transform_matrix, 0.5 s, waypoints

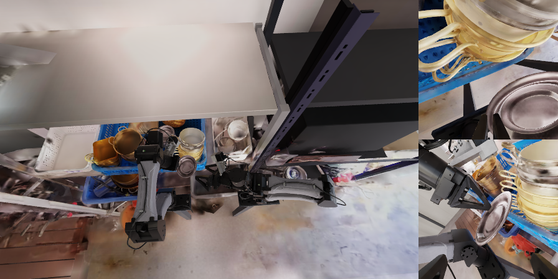R 90 51 222, 39 88 -27, 64 -48 -60, 92. L 144 176 195, 15 -33 -93, -31 -91 27, 7. Camera -148 40 1003, 46 -3 -89, -6 -100 0
right matrix: 0.656 0.645 0.393 0.090 -0.059 -0.475 0.878 0.051 0.753 -0.599 -0.274 0.222; gripper: 0.092
left matrix: 0.940 -0.306 0.151 0.144 -0.245 -0.913 -0.327 0.176 0.238 0.271 -0.933 0.195; gripper: 0.007

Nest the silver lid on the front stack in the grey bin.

right matrix: 0.889 0.252 0.383 0.105 -0.286 -0.348 0.893 0.066 0.358 -0.903 -0.237 0.217
left gripper: 0.000
